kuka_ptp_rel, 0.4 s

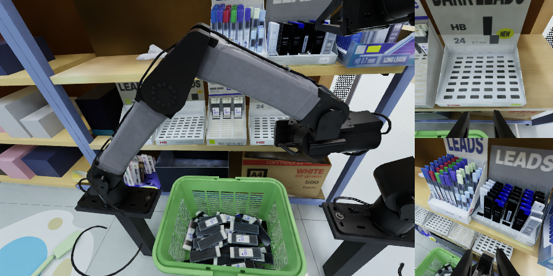R joints 78 43 69 -56 48 23, 157 -153 360, 84 42 -34, 45 -90 0, 30. L joints -83 134 107 -56 -62 -81, 207 -138 93, 89 4 -46, 4 -100 -2, 30. Camera -244 -1 405, 78 17 -61, 15 -99 -8

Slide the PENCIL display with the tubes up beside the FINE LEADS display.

END
